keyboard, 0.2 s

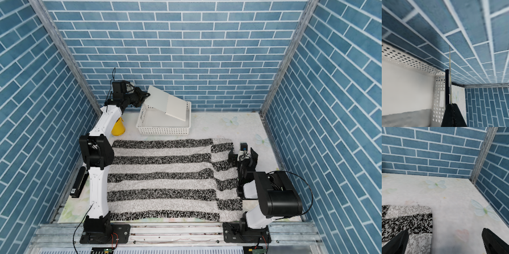R 270 763 489, 15 17 97, 98 -14 -12, 92. L -247 631 780, 57 37 74, 50 -86 4, 2. Camera 871, 0 76 65, 100 0 0

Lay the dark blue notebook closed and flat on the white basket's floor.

L> x2
